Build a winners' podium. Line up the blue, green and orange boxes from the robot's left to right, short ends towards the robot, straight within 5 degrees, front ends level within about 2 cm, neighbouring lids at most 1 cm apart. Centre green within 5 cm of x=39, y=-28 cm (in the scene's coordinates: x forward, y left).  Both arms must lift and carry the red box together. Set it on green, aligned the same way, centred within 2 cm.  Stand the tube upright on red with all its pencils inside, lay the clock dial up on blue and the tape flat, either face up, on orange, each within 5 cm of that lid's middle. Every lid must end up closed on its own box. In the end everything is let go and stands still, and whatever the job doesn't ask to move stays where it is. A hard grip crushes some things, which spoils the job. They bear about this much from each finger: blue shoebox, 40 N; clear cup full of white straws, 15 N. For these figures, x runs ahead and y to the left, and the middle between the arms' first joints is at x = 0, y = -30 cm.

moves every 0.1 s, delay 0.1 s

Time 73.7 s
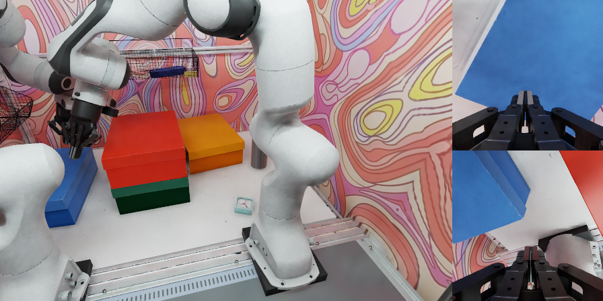C531 R388600407470586458593518469001e502498380 L345618465469595490431471433001e378496371

R469522487503494501499 L488508518501509502499
R465523485503493502499 L486508520501510502499
R471518488503495502499 L489507517501509501499
R469519486503494502499 L489507517501509501499
R467520486503494502499 L488507518500509502499
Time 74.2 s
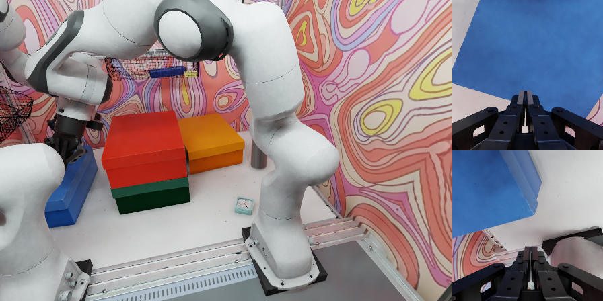C531 R378609399471586457595520476001e490505374 L340620470465593494427468439001e375499374

R464521484503493502499 L487507520500510503499
R470517489503495502499 L490507517500509502499
R470518489503495502499 L491507518501509501499
R471516490503495502499 L492507517501509501499
R471514490502495502499 L492506516501509501499
